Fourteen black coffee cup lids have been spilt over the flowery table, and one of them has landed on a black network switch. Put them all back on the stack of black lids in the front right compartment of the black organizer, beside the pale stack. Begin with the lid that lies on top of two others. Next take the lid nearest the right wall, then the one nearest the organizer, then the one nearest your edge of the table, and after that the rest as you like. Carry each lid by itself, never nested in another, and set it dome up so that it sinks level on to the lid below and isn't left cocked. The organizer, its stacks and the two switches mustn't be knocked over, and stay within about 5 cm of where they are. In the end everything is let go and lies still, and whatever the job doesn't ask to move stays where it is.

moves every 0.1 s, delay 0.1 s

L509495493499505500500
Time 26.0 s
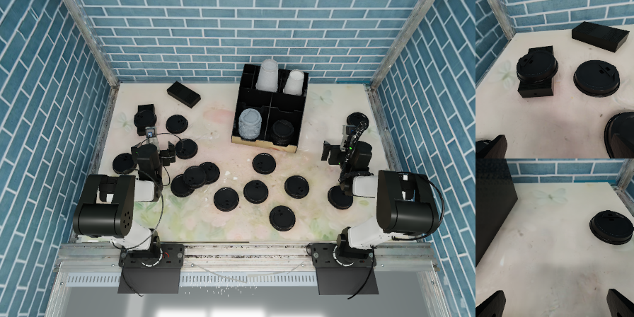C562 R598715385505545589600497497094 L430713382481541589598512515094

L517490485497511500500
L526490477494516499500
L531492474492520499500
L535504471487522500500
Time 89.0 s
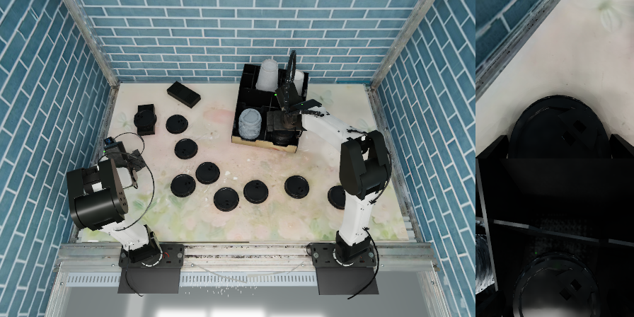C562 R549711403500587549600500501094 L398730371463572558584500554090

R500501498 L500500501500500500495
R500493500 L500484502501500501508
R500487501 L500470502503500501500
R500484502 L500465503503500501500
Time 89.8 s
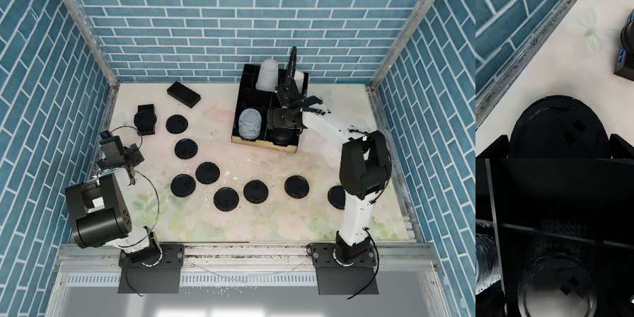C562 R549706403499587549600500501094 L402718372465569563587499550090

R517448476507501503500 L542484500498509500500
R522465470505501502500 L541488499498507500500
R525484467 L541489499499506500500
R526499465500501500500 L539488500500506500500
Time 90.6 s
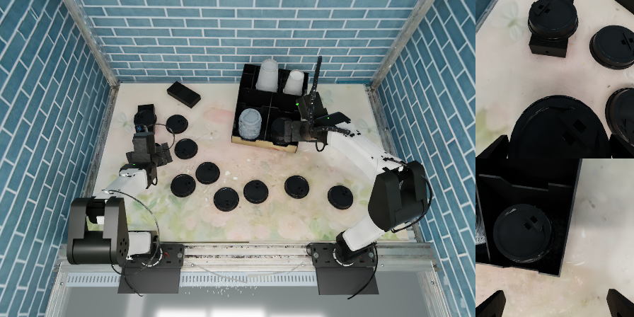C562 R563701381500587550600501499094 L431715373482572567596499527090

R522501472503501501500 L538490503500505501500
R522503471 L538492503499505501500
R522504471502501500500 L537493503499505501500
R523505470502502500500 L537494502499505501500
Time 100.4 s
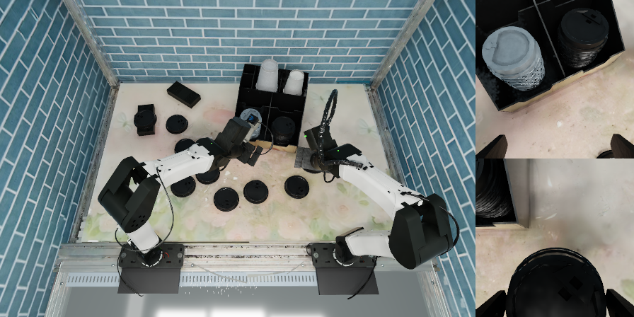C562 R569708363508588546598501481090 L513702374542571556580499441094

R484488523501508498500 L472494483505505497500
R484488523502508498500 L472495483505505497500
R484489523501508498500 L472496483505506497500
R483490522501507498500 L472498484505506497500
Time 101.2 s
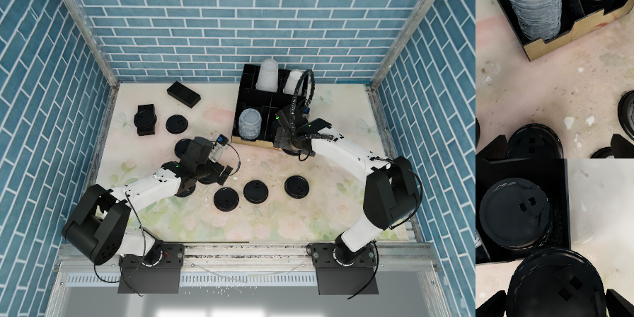C562 R553705379512588546596502473090 L488712361544572554578500437094

R493493513500506497500 L483498492504503498500
R494494511500506497500 L484498493504503498500
R492493514501505497500 L481500492503502498500
R494495511500505497500 L484500493502502498500
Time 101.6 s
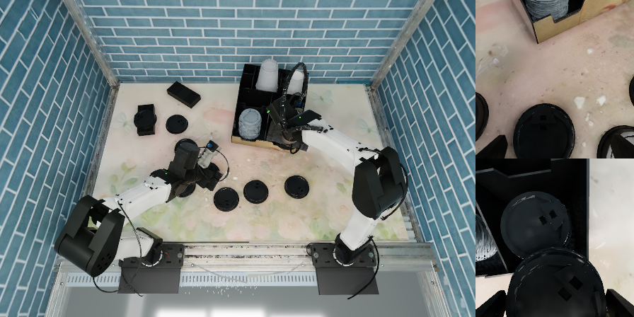C562 R549704383513588546595502470090 L481715358543572554578500437094

R497495508500504496500 L490499495502502498500
R499495508500504496500 L492499496502502498500
R500495506500504496500 L494498496502502498500
R501495505500504497500 L495496497502502498500
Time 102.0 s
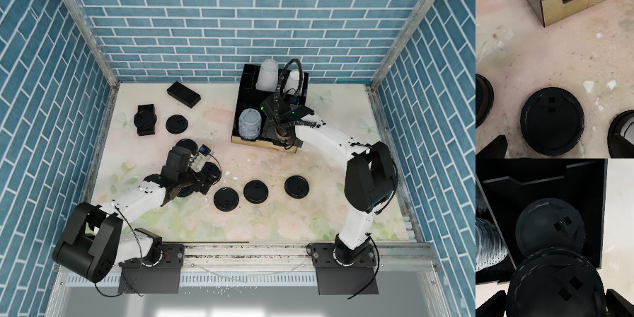C562 R545704386514588545595502468090 L476719356543574553578499438094

R502495505500503497500 L497495498503502498500
R502495505501503497500 L497495499502502498500
R501496505501503497500 L497497498
R501496504500503496500 L497496498
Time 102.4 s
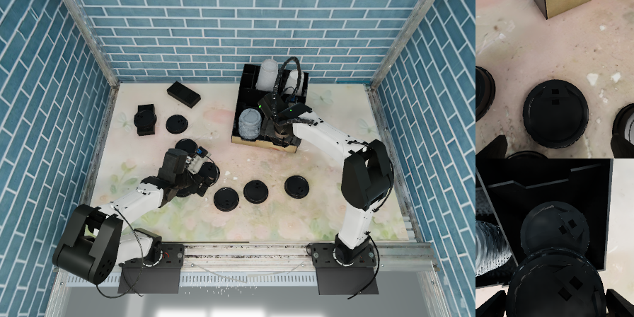C562 R545704387514588545594502467090 L474720355543574552578499438094

R502496503500502496500 L499495498
R504495503500502496500 L501493499503502499500
R506496501501502497500 L503491501503501499500
R505495502501502497500 L503491501503501498500
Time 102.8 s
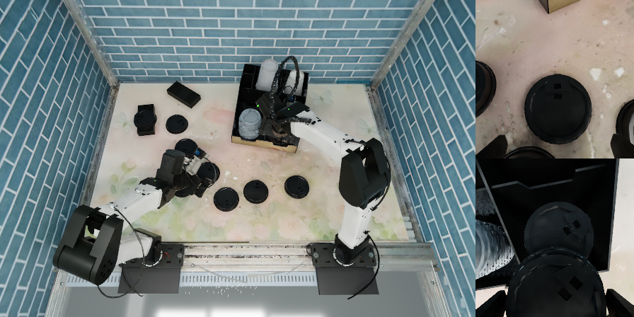C562 R544704388515588545594501467090 L473721355543574552578499438094

R506496502501502497500 L503491501503501498500
R506496502501502497500 L503491501503501498500
R505496502501502497500 L503493501
R503497501 L502496500
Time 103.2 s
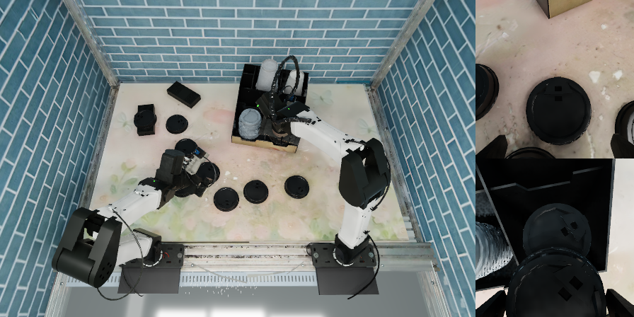C562 R544704388516588545594500466090 L473719355543573553578499438094

R502499501 L502499499
hold
hold
hold
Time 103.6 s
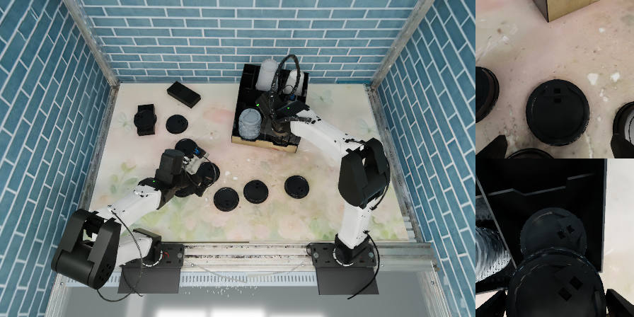C562 R545703388518587545594499465090 L473719355544572554578499437094

hold
hold
R501500509500498500500 L507496513504499499500
R502502517500496500500 L514491526508498497500
R504503522499495500500 L518490533510497496500
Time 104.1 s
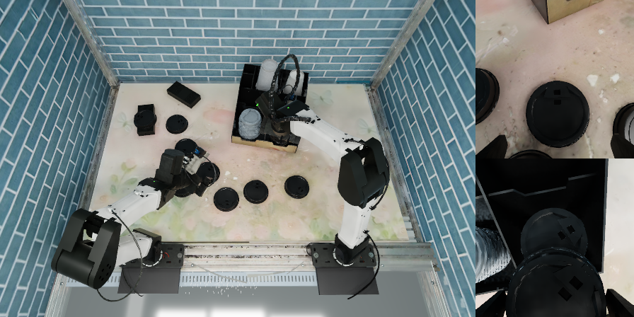C562 R545703389518587546594499465090 L474719356545571554578499437094

R508505530501498501500 L518500530507497497500
R509506538502500503500 L517508527505498499500
R507510532502500504500 L510516517501498500500
R504513523501500504500 L504520510499498501500
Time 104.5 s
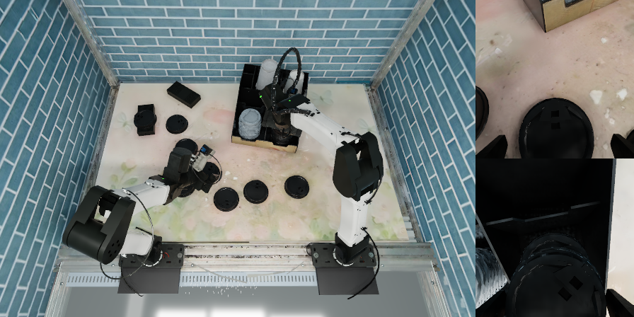C562 R548705398520586546593498464090 L479723360546570555577500436094

R501514509499498502500 L500515506499498501500
R499514502498497502500 L498516502498498502500
R498510500498497502500 L498512500498498502500
R498508499498498502500 L498509499
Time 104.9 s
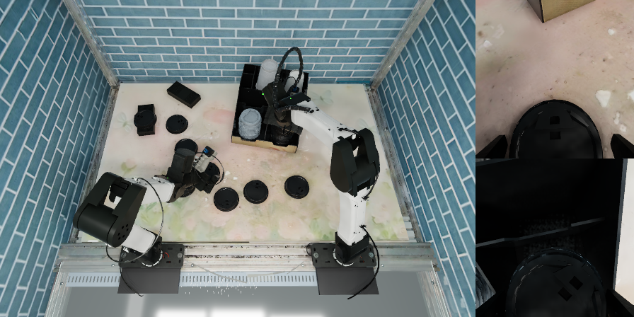C562 R550708402520586546593498463090 L479728361545571554577499436094

R499509498498498502500 L498506500
R499508498498498502500 L498505501
R499508498498498502500 L498505500
R499508498498498502500 L498506500
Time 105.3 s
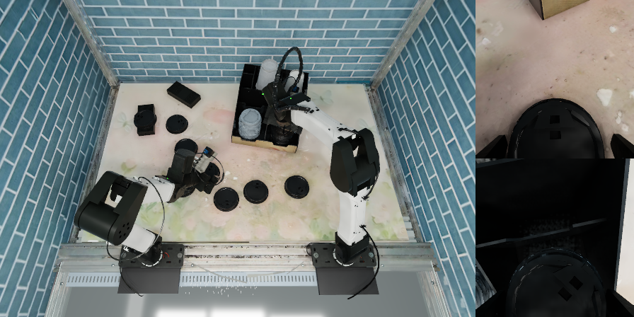C562 R549708402520587546593498464090 L479729361545571554577499437094

R499507498498498502514 L498505500499498501495
R500504500 L499504500499499501495
L499501500500499500495
L500501500500500500495
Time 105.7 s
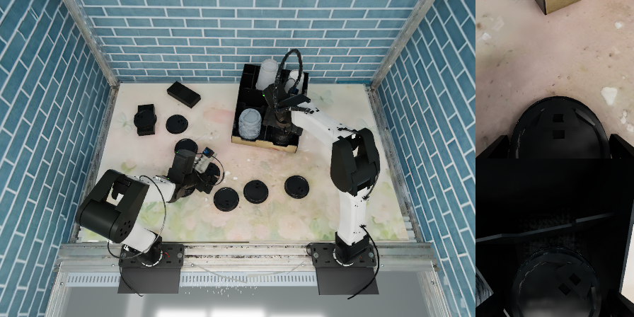C562 R549710401518588545594499465094 L479730362543572554578499438090

L500500499500500500495
L500500500500500500495
R500493500 L501485501501500500508
R501487502 L502470502502500499500
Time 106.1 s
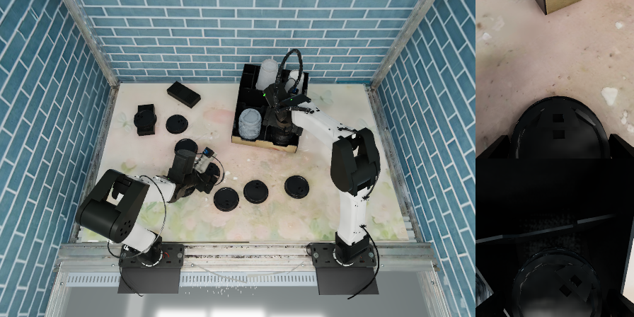C562 R549710402517588545594499466094 L479730361543572554578499438089

R501486502 L502468502503500499500
R501470502502500500500 L509461506503500498500
R502457500504500501500 L515464506
R505447495506492502500 L523471505498499501500
